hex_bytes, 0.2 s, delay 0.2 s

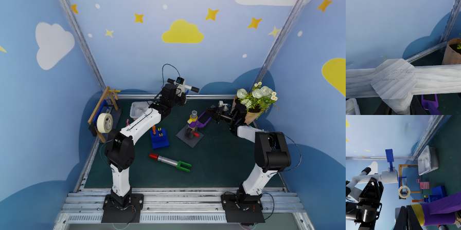R 213 643 593, -85 6 52, 5 100 -3, 0. L 60 554 644, 48 28 83, 87 0 -50, 24. Camera 870, 0 76 65, 100 0 0

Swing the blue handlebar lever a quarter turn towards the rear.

800800800800800800FFF6D97BA8E48827EB7D2FFF
